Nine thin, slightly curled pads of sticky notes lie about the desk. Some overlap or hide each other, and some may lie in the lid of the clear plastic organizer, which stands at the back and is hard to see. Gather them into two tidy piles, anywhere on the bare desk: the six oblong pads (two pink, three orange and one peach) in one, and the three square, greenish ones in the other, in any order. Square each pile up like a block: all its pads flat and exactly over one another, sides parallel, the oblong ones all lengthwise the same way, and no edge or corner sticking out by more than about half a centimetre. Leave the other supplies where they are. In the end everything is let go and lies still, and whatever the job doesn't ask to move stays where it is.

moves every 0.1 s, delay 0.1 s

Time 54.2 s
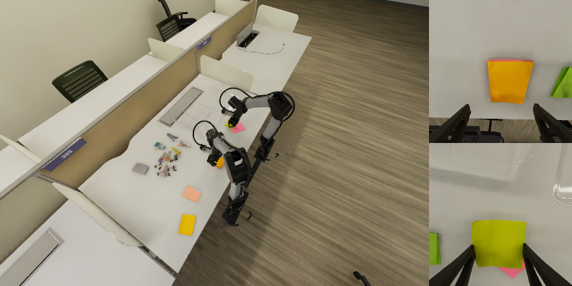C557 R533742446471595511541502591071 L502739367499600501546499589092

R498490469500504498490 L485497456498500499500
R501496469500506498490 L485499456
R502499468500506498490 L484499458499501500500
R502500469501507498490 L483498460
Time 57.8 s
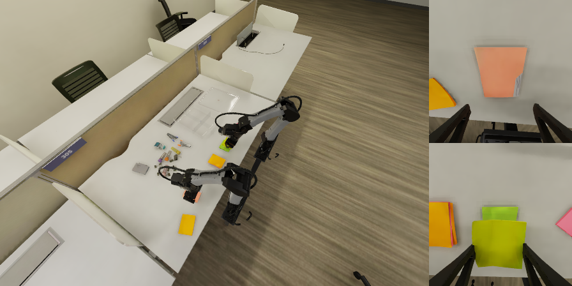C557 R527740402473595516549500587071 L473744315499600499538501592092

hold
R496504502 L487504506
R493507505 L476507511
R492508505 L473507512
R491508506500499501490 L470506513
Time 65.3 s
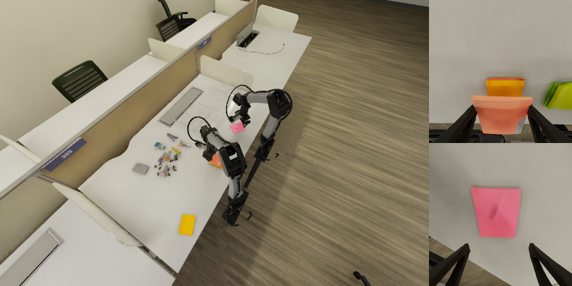C557 R553743451499600501459499591092 L497740375500600499549500587074

L499498501
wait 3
R491505496501500500500 L504504502
R484510492 L507508503
R484511492502500501500 L507509503
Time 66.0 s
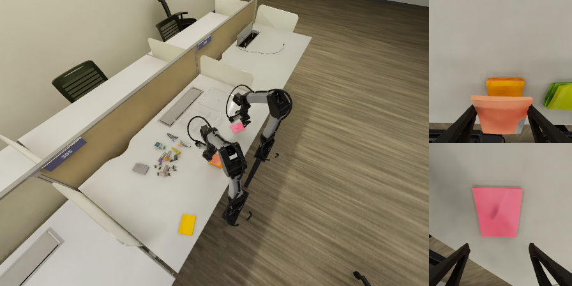C557 R552743451500600500458500591092 L497740376499600500549500587074

R485514492 L506513501
R489516494502502501500 L505517499
R491516493 L505518498
R494517494 L504518498
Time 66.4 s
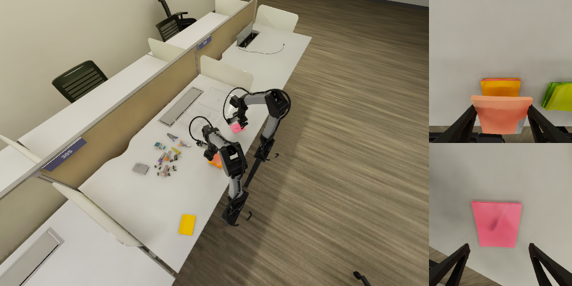C557 R548746449499600502457498590092 L498742377499600501549500587074

R497515496 L502518498
R499515496 L502519497
R499513496 L502518497
R499513496 L502519496
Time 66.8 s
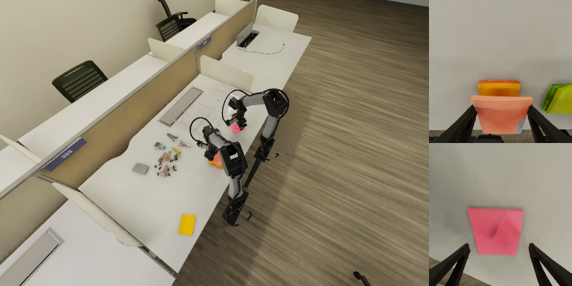C557 R547749449499600502458497591092 L499744377498600502549499587074

R499513496 L502519496
R500513496 L502518496
R500511495 L502516496
R500508495 L502514495
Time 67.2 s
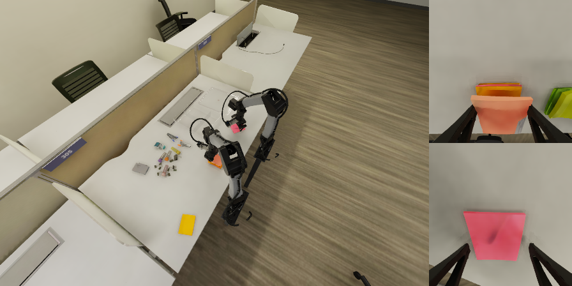C557 R547752449499600502458497591092 L499746377498600502549499587074

R500506495 L502512495
R501506495 L503512494
R501506495 L503512495
R501506494 L503512495
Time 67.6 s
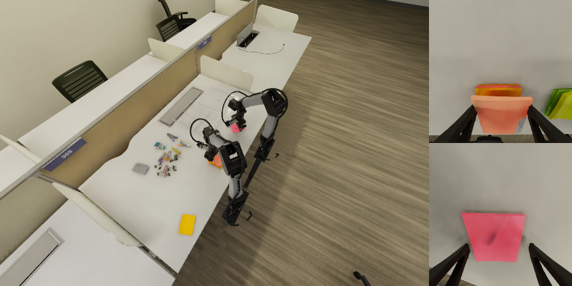C557 R547752449498600503458497591092 L499746377498600502549499587074

R501505495 L502510495
R500503498 L501506497
L500502499
hold
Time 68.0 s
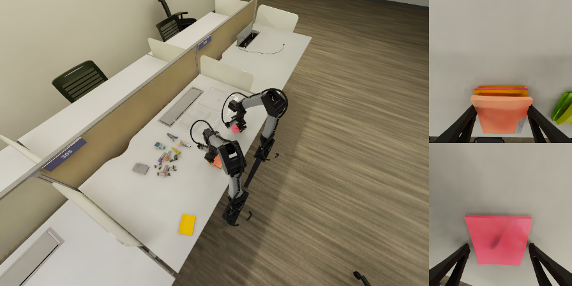C557 R547753448499600502459498591092 L499749376499600500549500587074

hold
hold
hold
R499500500501500501471 L500500500500500499520
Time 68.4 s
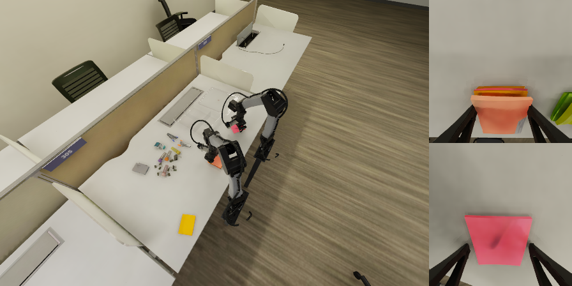C557 R547753448499600502459498591092 L499749376499600500549500587074

R499500500501500501471 L500500500500500499520
R499500501501500501484 L500500500500500499515
R499500501501500501490
R499500501501500501490
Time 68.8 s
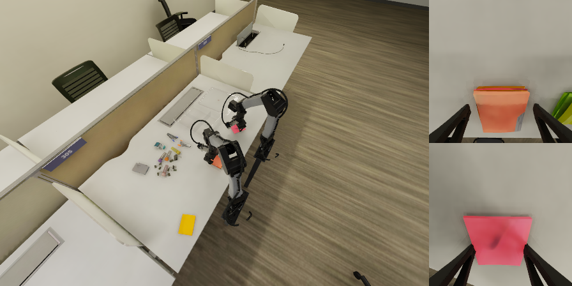C557 R548753447500600502459498591075 L499749376499600500549500587092

R499500501501500501490
R500488501 L501485500
R500476501500500500490 L500471500
R498466496500503500490 L496462492501493501500
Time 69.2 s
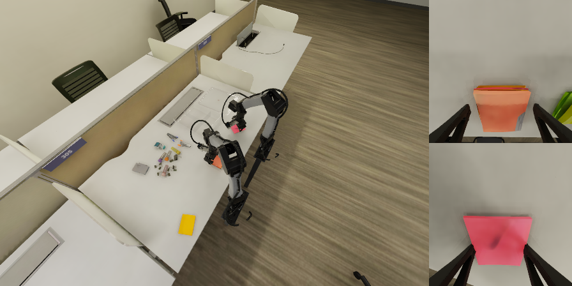C557 R547753447499600502459498591075 L500748376501600498549501587092

R495459492500506500490 L492459485502486501500
R491464482500509500490 L488465471502480501500
R490472473498511499490 L484473463502476501500
R489481467497513498490 L485483458501474501500
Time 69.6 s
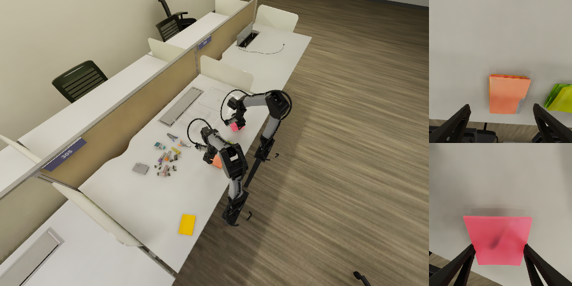C557 R544745445497600504462495593075 L497740372500600500539500592092

R488484467498515498490 L487491455500474500500
R486485469499516499490 L487493457500474500500
R486485470500517500490 L486493459501474501500
R485486471500517501490 L486493460502474502500
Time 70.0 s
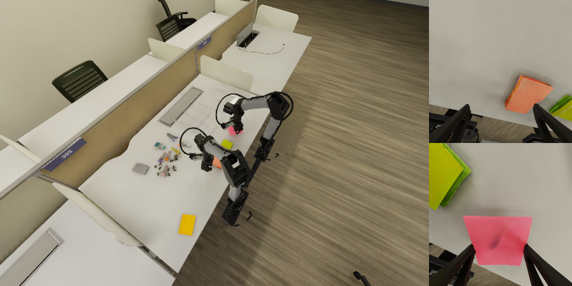C557 R539743432500600502473498596075 L491738356501600498509501600092

R485486471500517501490 L486493460502475502500
R484487471500517501490 L485493460502475502500
R483487471500517501490 L484494461502475502500
R482486471500518501490 L485495461501475502500
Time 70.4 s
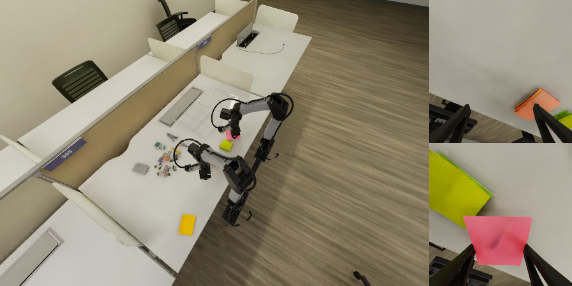C557 R534742421500600502484498599075 L486738343501600499483501598092

R482487471500518501490 L486495461501476502500
R483489471500518500490 L487495461501476502500
R483491471499517499490 L487495460501476502500
R483492471499517499490 L487495460501476502500
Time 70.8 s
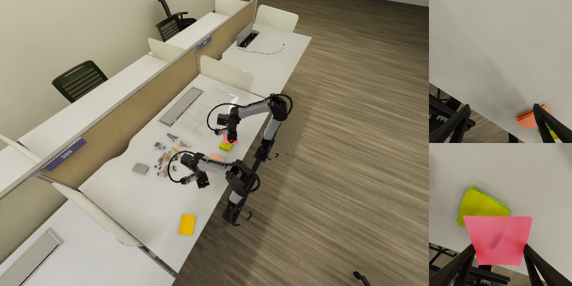C557 R529741411499600502497498600075 L481738330501600499457501590092

R483492471499517499490 L487495460501476502500
R483491470499517500490 L487495460501476502500
R482491470499517499490 L488495460500477502500
R482491469499517499490 L487495461500477502500
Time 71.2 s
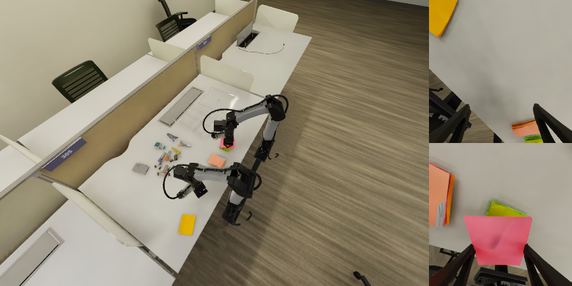C557 R524740401499600502510498599075 L476738317501600500435501576092

R482492469499517499490 L487495461500477502500
R483492469499517499490 L485495461500476502500
R484492469499517499490 L482494461500476502500
R483491469500517499490 L480495462500476502500
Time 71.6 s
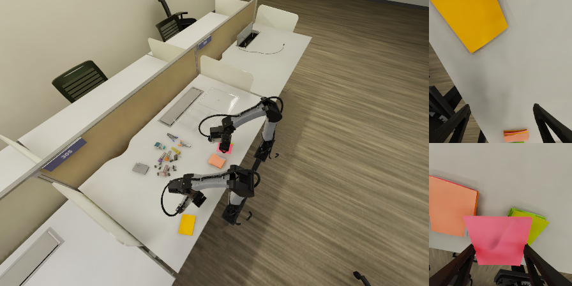C557 R518740391499600502521499598075 L473738305501600500420501560092

R483492469499516499490 L480495462500476502500
R489493480500512499490 L485496474500484502500
R491493482500512498490 L486498477500485503500
R492493484500511498490 L486500479500486503500
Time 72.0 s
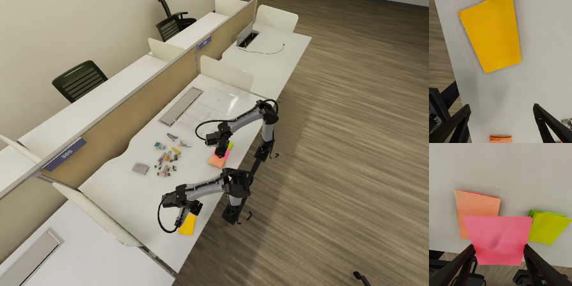C557 R514739382499600501534500594075 L469739294502600500408502539092

R489492481500510499490 L485501477499485503500
R492494487500507499490 L486499482499488504500
R494494490500506498490 L487500486499490504500
R495494492500506498490 L488500488499491504500
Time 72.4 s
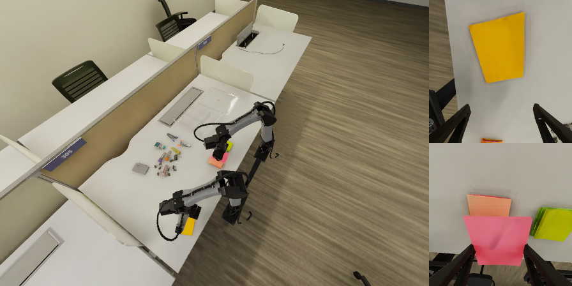C557 R511739377498600501541500591075 L467740289502600501404502528092

R495494490500505498490 L489502487499491503500
R496494490500504498490 L489502488499492503500
R496494492500504498490 L489501489499493504500
R496494493500503499490 L489500489499493504500
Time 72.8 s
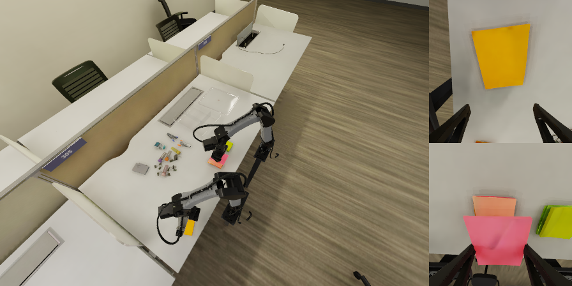C557 R510738374499600501545500590075 L466743287503600501402503522092

R496494493500503499490 L489500489499493504500
R496494493500503499490 L490500490499493503500
R496494495 L491499493499495503500
R498495497 L492497495499496503500
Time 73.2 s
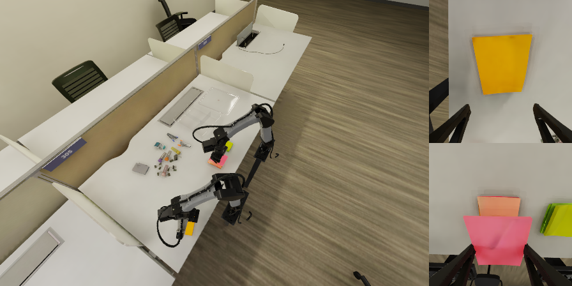C557 R508738372498600501547500588075 L465745284503600501401502516092

R499495499 L492495495499497503500
R499495499 L493495496499498503500
R499495499 L493495496499498503500
R499495499 L494495496499498503500
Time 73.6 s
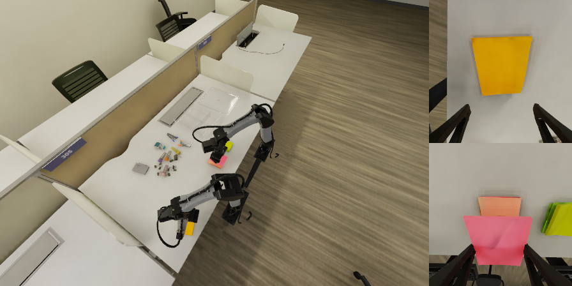C557 R508738372499600501548500588075 L464744284502600501401502515092

R500496499 L495495496499498503500
R501498500 L496496497
L498497499
L499498499
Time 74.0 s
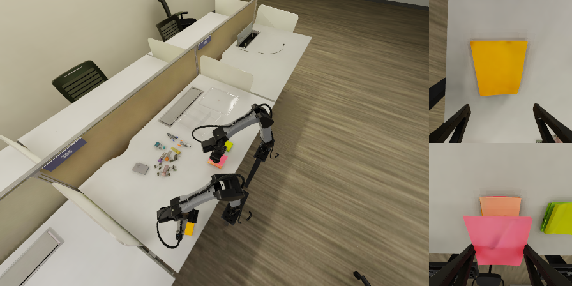C557 R508737372500600501548499588075 L463744283500600500401500513092

hold
hold
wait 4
R496506503 L501504490
R494511505 L501509481500501501500
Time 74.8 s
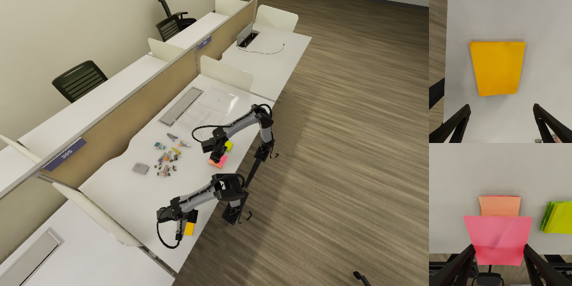C557 R508737372500600501548499588075 L463744283499600500401499513092

R493512505 L501510481
R494515506 L502515485500504500500
R495515507 L503519491501505499500
R496515507 L504521493501505498500
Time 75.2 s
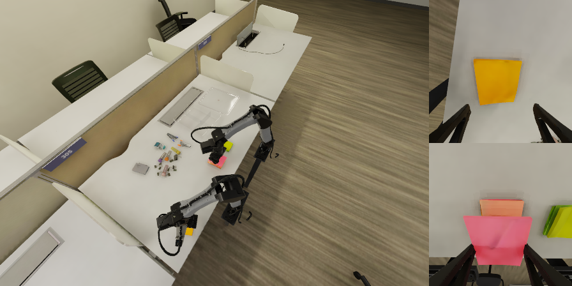C557 R506740372499600501548500588075 L462744276495600498401495511092

R499517507 L505523496502504497500
R501518506 L504522500502504497500
R503517506 L504521503502503497500
R502515505 L504519503502503497500
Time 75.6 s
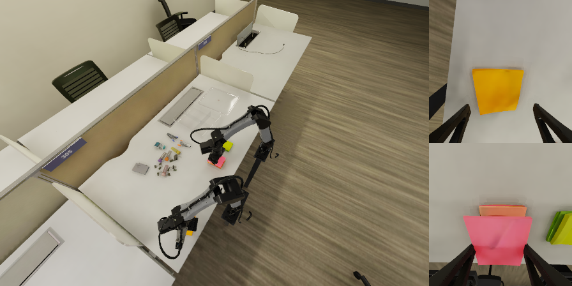C557 R505743372499600501548500588075 L462747274494600498401495512092

R502514505 L505519504502502497500
R502515505 L505520504502502497500
R503515505 L506520504502502496500
R503513505 L506517504503502496500
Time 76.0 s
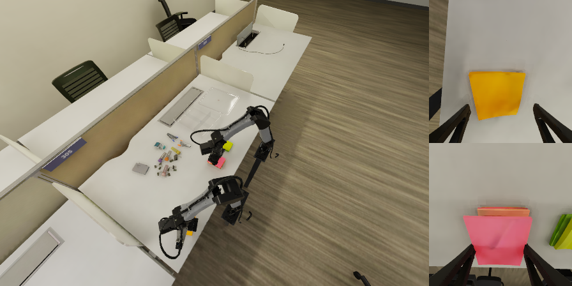C557 R505746372499600501548500588075 L462750274494600498401494513092

R503509505 L505514504502502496500
R504507506 L506513504502502496500
R504507506 L506512504502502496500
R505507506 L507512504502502496500
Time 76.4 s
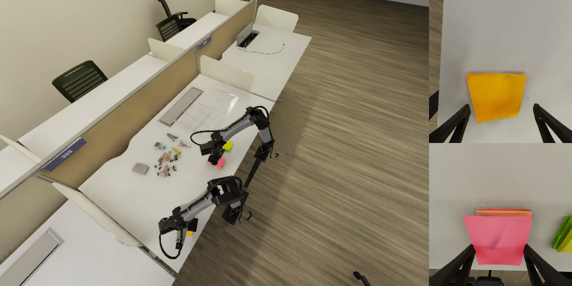C557 R505747372499600501548500588075 L462750274494600498401494513092

R503504505 L506511504502502496500
R501502502 L504506503502502498500
L501502502
hold
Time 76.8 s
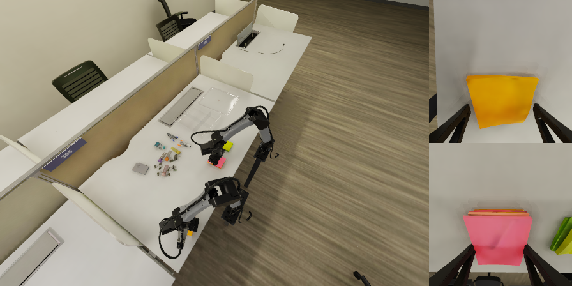C557 R506748373500600501548499588075 L463753275497600500401497514092

hold
hold
hold
R501500500500501499519 L500500500500499500471
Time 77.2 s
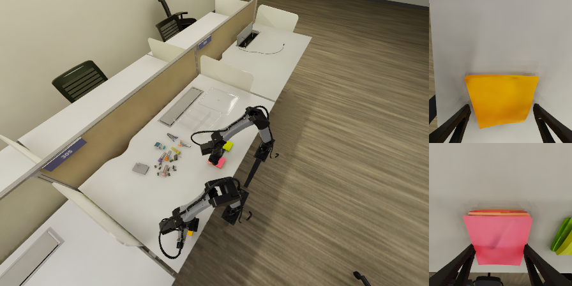C557 R506748373500600501548499588075 L463753275497600500401497515092

R501500500500501499519 L500500500500499500471
R501500500500501499514 L500500500500499500484
L500500500500499500490
L500500499500499500490
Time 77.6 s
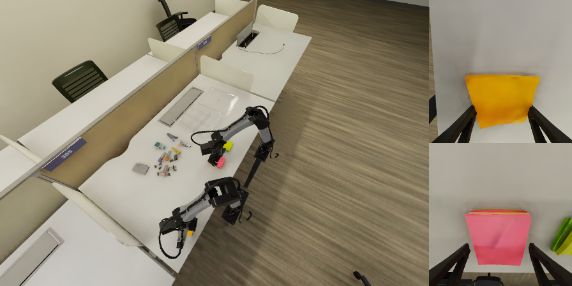C557 R506748373500600501548499588092 L463753275497600500401497515075

L500500500500499500490
R500488500500500500500 L500485500500500500490
R498476499 L500470501
R499466503 L504462510499508500490
R501461507 L505456519499515502490
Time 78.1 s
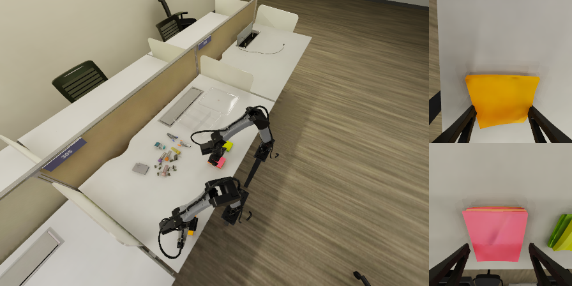C557 R506745373502600501548498588092 L464750275499600501401499515075

R510466517 L512465530499521502490
R515469524499501503500 L517476538499525500490
R517475528499501504500 L521487541500526499490
R521483530 L525493542500527498490
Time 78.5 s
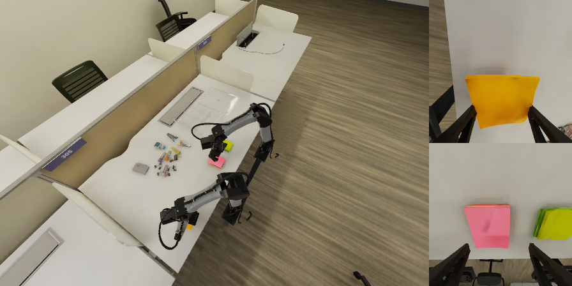C557 R508739379501600501551499586092 L466742284496600500406496533075

R521489530500499501500 L524494541500526499490
R519492529500499502500 L521494541500526500490
R518492529 L520494541500525501490
R518492529500499503500 L520494541500525500490
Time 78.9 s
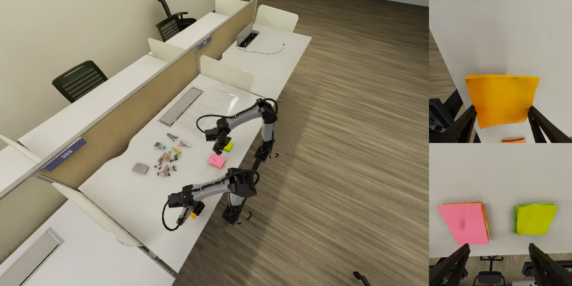C557 R516737390503600501554497584092 L474741299497600501420497560075

R516491529499498504500 L521494540500525500490
R515491528500498504500 L520494540500525500490
R515492528500498505500 L521495539500524500490
R515493528500498505500 L521495539500524500490
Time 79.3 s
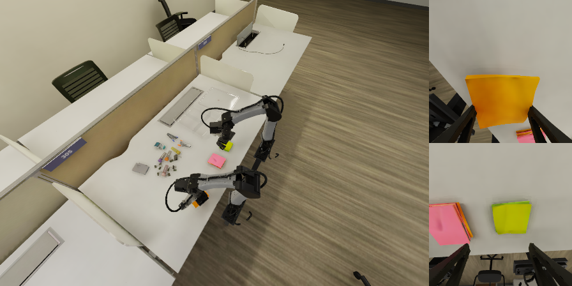C557 R523736400503600500556498583092 L480740313498600502439497579075

R516493529500498504500 L522495539500523500490
R515493529500498504500 L522495539500523500490
R515494528500497504500 L521495538500523501490
R516494528500497504500 L521495537500522501490
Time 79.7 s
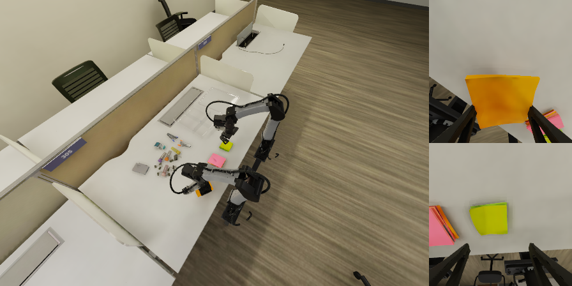C557 R528736410503600500558499581092 L487740326499600502463498593075

R516494528501497504500 L520495538500521501490
R516494528501497504500 L519494538501521501490
R517495528501497503500 L517494539501521501490
R517495529501497503500 L514493542501521501490
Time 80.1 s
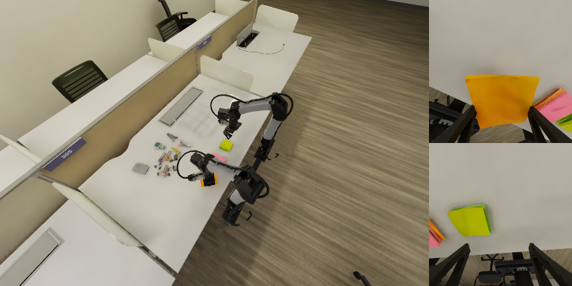C557 R534735419502600500560499580092 L493740336500600502485498599075

R517495528501497503500 L513492544501521501490
R518494528501496503500 L513492545501522501490
R518494527501496503500 L514492544502522501490
R518494528501496502500 L515492544502523501490
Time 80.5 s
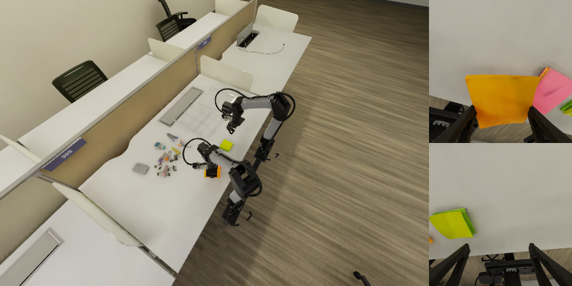C557 R540735431501600500563500578092 L500739351501600501511499599075

R517495525501496502500 L515493542502522501490
R515495522501496502500 L513493538502520501490
R511495518502496502500 L510494531502518501490
R506495511502495502500 L506494521502512501490
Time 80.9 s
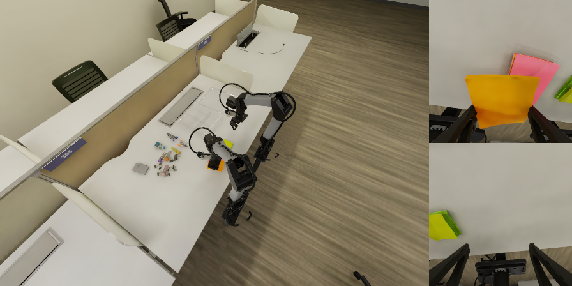C557 R546735439501600499564500577092 L505739362501600502531498595075

R503495510502496502500 L505494518502511501490
R503495510502496502500 L505494518501510501490
R503494511502498502500 L505494519501510501490
R502494510502498502500 L505494517501509501490
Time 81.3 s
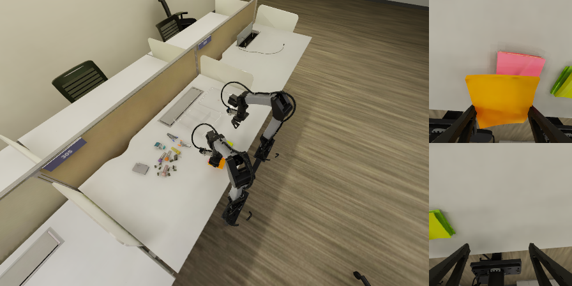C557 R548735441501600499563500578092 L506739366501600502539498592075

R500494510502498502500 L504494514501508501490
R500494510502498502500 L504494513501507501490
R500494510502498502500 L504494513501507500490
R500494510502498502500 L504495513500507500490
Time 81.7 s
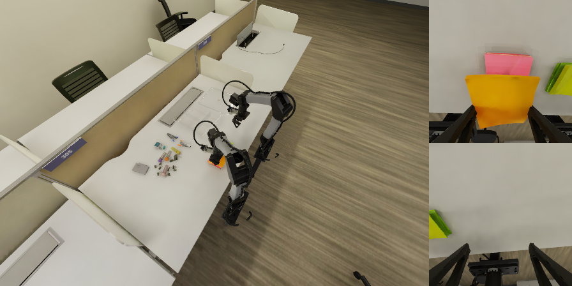C557 R550735443501600499563500578092 L507739369501600502544497590075

R498494508502498502500 L503495510500506500490
R497494506502498502500 L503495508501505500490
R496495505502498502500 L502495505501504501490
R496495504502498502500 L502495504501503501490
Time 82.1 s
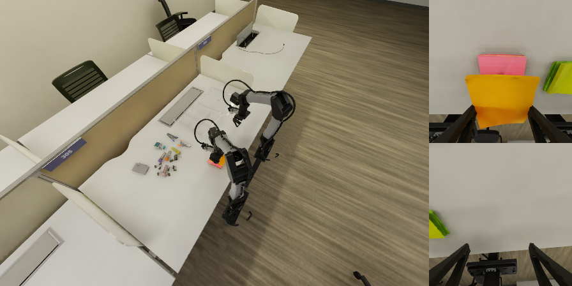C557 R550735444501600499563500578092 L508739371501600502547497588075

R496495504502498502500 L501495504
R496494504502498502500 L501495504
R496495504 L500495504
R497496503 L500496503
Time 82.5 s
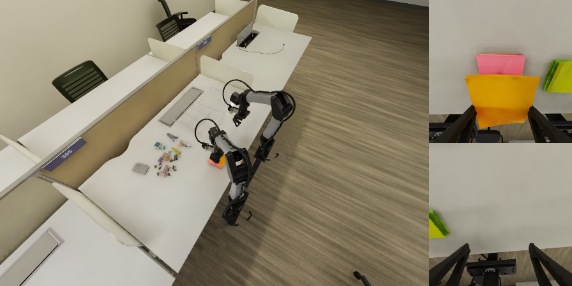C557 R550734445500600500561500579092 L508738371501600503548497587075

R499498501 L500497502
hold
hold
hold
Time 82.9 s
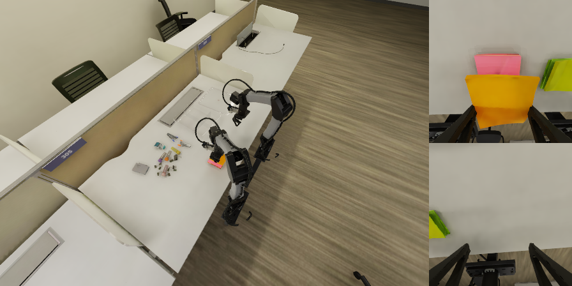C557 R549734445500600501561500579092 L508737372501600503549497587075

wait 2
L494506501
L490511501
L489513502
L490516501
L492517500
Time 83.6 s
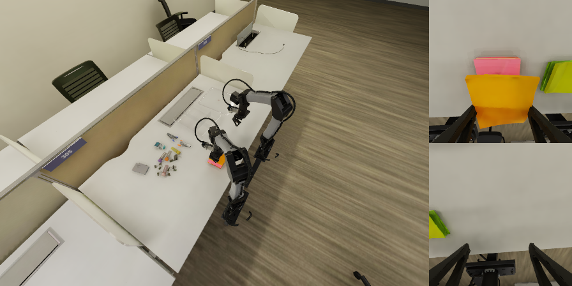C557 R549734445500600501561500579092 L507739373501600503550497587075

L494518499
L496518496
L497518495
L497518496
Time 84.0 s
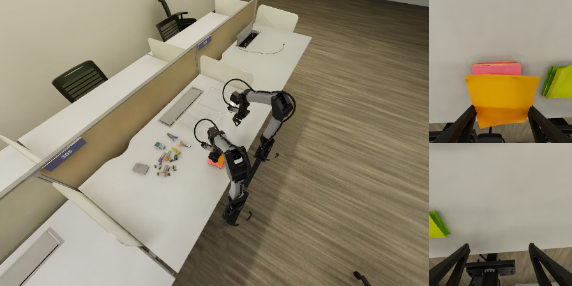C557 R549733445499600501561500579092 L506741373500600504550496586075

L497518496
L497516496
L498513495
L498510495
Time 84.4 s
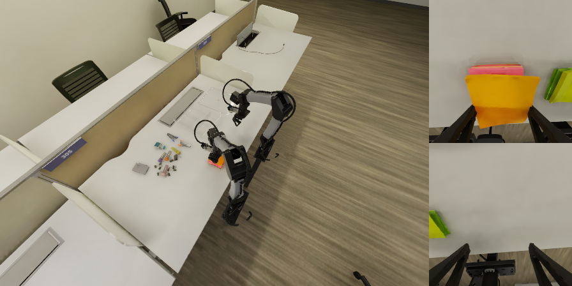C557 R549733445499600501561500579092 L506744374500600504551496586075

L498510494
L498510494
L498510493
L499508495
